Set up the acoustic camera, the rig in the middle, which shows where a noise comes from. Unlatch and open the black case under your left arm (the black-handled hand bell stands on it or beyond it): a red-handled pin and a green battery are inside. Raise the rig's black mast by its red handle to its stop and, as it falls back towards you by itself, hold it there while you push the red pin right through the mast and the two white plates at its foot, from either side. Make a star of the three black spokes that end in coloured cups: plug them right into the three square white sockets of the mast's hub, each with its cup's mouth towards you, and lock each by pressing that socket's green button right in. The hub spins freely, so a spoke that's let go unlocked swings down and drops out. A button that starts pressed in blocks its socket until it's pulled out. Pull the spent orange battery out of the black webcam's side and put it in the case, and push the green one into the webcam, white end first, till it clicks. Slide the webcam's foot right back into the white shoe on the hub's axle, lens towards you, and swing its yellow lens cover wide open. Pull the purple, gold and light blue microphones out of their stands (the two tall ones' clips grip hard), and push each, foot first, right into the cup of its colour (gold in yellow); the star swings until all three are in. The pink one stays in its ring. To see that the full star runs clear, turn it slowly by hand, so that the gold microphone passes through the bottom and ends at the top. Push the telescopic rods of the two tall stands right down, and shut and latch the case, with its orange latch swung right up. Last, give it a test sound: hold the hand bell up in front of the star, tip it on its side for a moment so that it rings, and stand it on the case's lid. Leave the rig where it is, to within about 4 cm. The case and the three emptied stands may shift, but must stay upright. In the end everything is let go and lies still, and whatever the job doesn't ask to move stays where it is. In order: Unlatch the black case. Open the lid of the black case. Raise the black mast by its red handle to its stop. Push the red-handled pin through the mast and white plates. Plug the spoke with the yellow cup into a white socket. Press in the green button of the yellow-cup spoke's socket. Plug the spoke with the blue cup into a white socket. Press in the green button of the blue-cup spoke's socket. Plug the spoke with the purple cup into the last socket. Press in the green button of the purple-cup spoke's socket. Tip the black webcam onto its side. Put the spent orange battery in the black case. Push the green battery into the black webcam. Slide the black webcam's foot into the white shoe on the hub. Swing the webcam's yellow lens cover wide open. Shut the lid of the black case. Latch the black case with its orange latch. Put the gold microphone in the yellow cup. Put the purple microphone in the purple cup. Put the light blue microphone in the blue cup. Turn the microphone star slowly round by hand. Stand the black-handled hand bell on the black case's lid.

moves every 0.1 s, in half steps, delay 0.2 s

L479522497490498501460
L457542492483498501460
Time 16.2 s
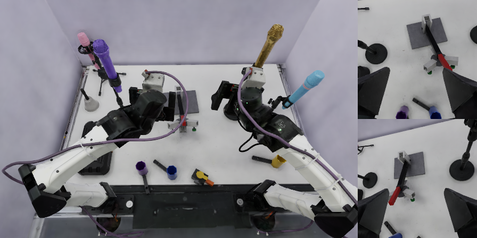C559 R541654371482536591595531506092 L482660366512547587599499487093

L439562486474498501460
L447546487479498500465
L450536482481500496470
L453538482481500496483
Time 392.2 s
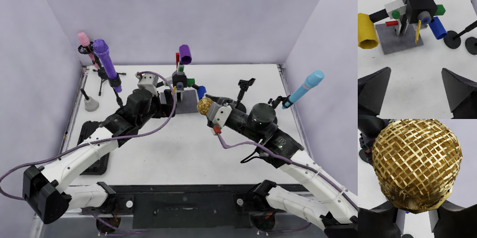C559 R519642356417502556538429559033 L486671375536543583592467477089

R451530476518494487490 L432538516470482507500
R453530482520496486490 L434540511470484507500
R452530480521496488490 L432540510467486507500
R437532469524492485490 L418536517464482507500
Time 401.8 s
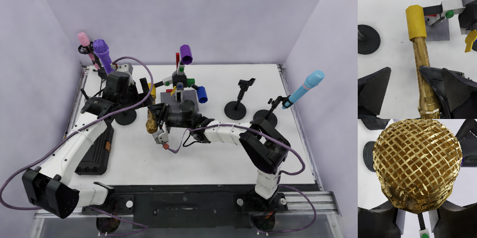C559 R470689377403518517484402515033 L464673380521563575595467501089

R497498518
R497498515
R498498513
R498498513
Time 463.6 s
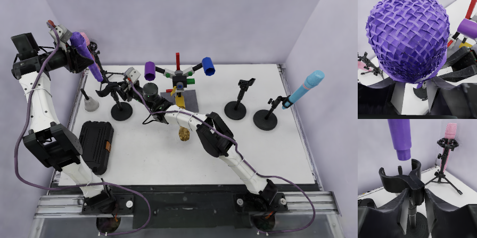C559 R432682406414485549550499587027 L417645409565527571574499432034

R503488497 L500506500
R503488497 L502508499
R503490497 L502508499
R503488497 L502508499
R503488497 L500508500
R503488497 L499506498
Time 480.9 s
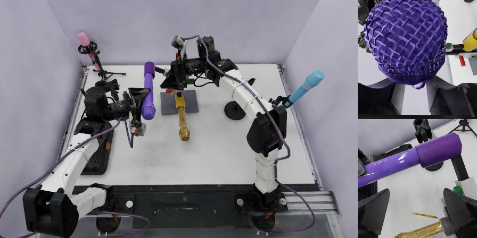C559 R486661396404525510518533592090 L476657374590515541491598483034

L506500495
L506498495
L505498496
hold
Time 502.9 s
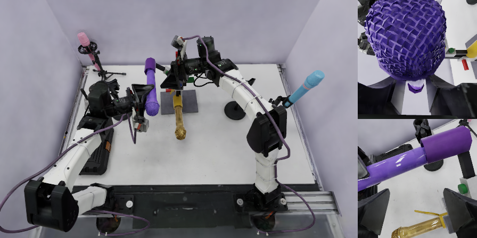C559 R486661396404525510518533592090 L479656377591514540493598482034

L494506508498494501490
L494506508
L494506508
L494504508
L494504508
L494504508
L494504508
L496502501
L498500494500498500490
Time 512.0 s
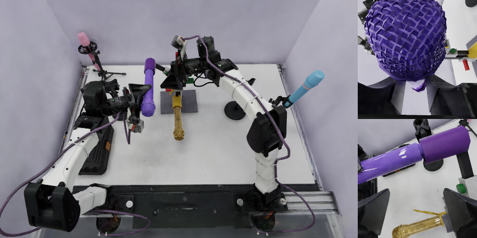C559 R486661396404525510518533592090 L477655376593513535492598484033

L500506503
L500506503
L500506503
L500506503
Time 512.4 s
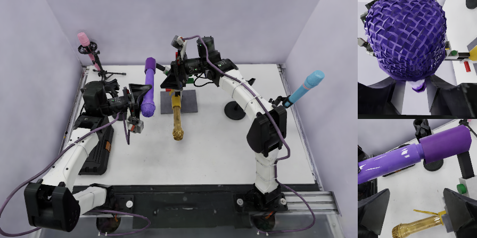C559 R486661396404525510518533592090 L477655375593513535492598485033

L498506504
L498506504
L498506504
L500506503
L498508504
L498506504
L497506503
L499504508
L499504514
L499504514
L499498517
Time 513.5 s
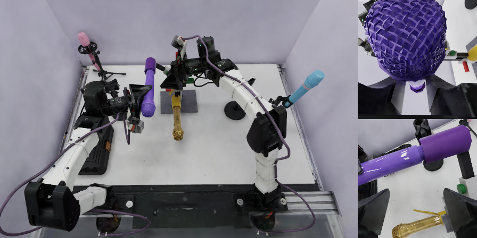C559 R486661396404525510518533592090 L477656376593514534492598483033

L497494518
L497496524
L495496522
L496496517
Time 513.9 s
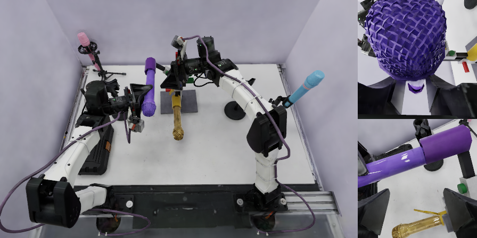C559 R486661396404525510518533592090 L478657378593513534492598484033

L494496515
L494496515
L494496515
L493496514
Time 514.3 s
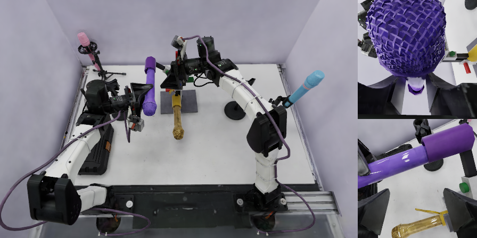C559 R486661396404525510518533592090 L478657378594513533492598484034

L493496514
L492500512
L492502509
L494504508
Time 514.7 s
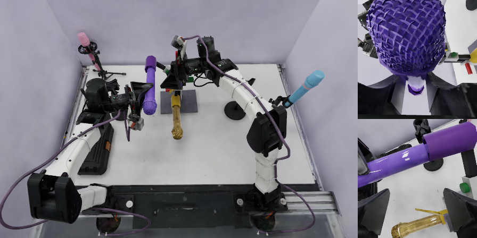C559 R486661396404525510518533592090 L478655378594512532492599485034

L494504508
L494504508
L494504508
L494504508
L494504508
L495504507
L495504507
L495504507
L495504507
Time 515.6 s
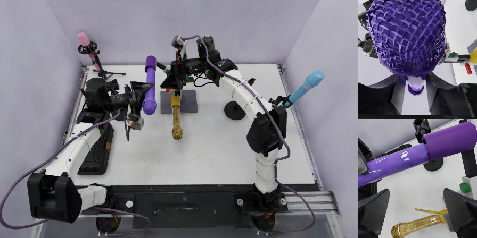C559 R486661396404525510518533592090 L478655378594513531492598484033

L495502507
L495502507
L497502505
L498500504
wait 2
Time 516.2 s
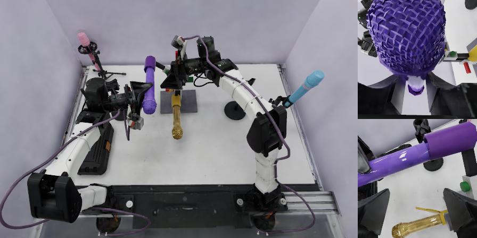C559 R486661396404525510518533592090 L478656379594513533492598483033

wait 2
L497498497
L496496495
L495496494
L494496492
L494496492
L495494491
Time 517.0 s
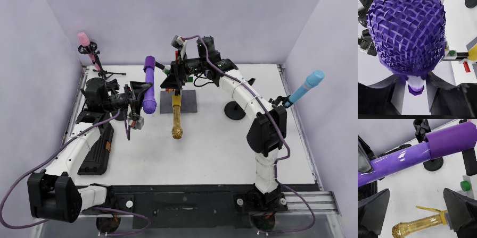C559 R486661396404525510518533592090 L477656379593514534492598483033

L496494493
L498492491
L498492491
L498492491504504499490
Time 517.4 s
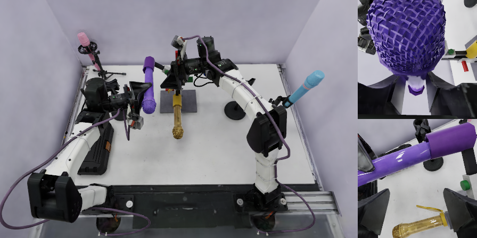C559 R486661396404525510518533592090 L477657380593514534492598482033

L501492492507504499490
L501490492507504499490
L513490484506510498490
L514488483506510498490
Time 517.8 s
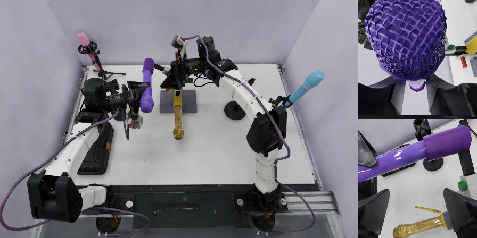C559 R486661396404525510518533592090 L474657381592515537492598481034

L514488483506510498490
L513488484506510498490
L512488487504508499490
L512490487504508499490
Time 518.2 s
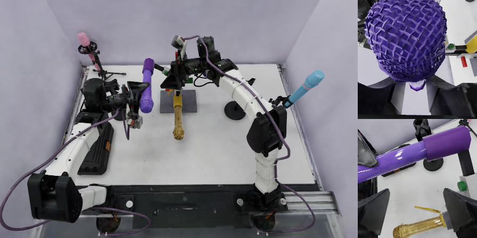C559 R486661396404525510518533592090 L475657381592515537492598482034

L511492488504506499490
L506494492
L505498496
hold
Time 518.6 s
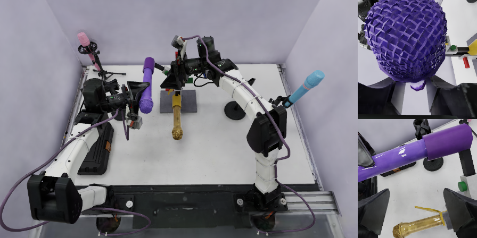C559 R486661396404525510518533592090 L475656380592513536492598484034

L502504499
L500504500
L500504500
L500506500
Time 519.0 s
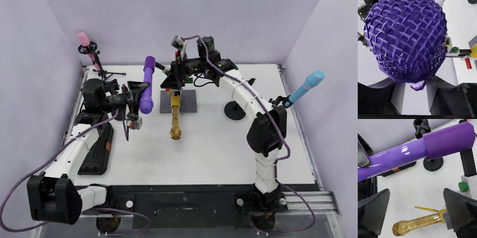C559 R486661396404525510518533592090 L475655379593513536492599485034

L500504500
L500504500
L500504500
L500504500
L500504500
L498504507494504500490
L497502515493506498490
L497502524493506498490
L497502534494504500490
L494498539
L495498541
L495498531
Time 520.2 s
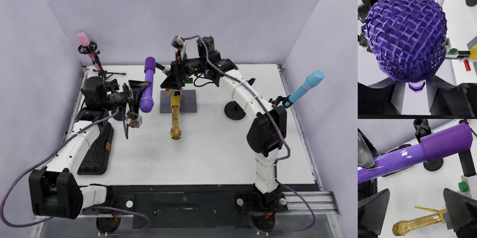C559 R486661396404525510518533592090 L476657382594513533492598484034

L495498531
L495498528
L495496531
L495496525
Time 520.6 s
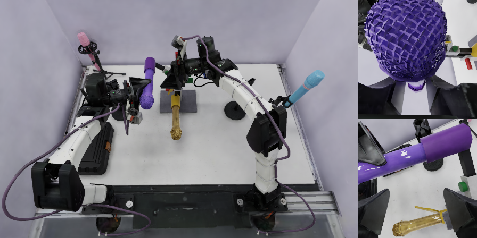C559 R486661396404525510518533592090 L476657385593513533492598483034

L495496525
L495496525
L496496529
L495496528
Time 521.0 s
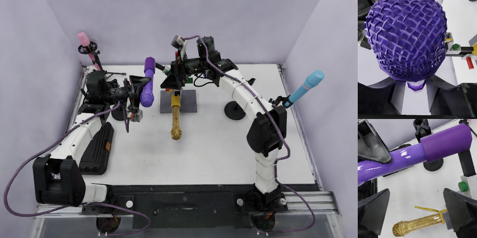C559 R486661396404525510518533592090 L475658388593513533492598483034

L495496522
L497494515
L498494513
L496496514
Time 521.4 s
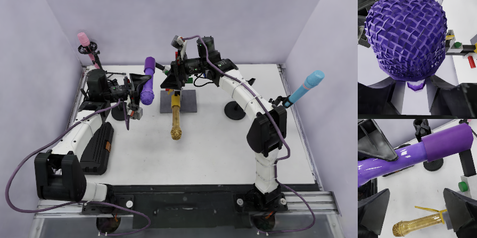C559 R486661396404525510518533592090 L475658390594513533492598484034

L496496514
L496498511
L495502510
L495504507
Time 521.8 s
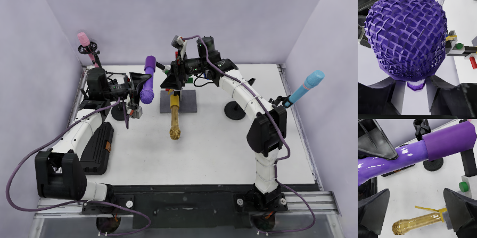C559 R486661396404525510518533592090 L476657390594512531492598484034

L494504505
L495504504
L495504504
L495504504
L495504504
L497504503
